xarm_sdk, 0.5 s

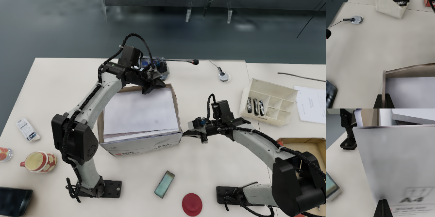R 231 -55 138, -20 92 -33, 98 19 -4, 0. L 428 47 210, 12 -80 -59, -98 -17 3, 4. Camera 58 26 835, 38 2 -92, 5 -100 0
right.set_servo_cartesian([230.9, -54.7, 137.8, -172.5, -70.7, 94.1])
right.set_gripper_position(0)
left.set_servo_cartesian([428.3, 46.6, 209.8, 177.1, -53.7, -77.7])
left.set_gripper_position(35)

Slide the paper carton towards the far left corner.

right.set_servo_cartesian([210.1, -32.6, 146.4, -176.0, -73.0, 102.4])
left.set_servo_cartesian([429.3, 52.5, 217.6, 177.7, -54.6, -77.3])
left.set_gripper_position(0)
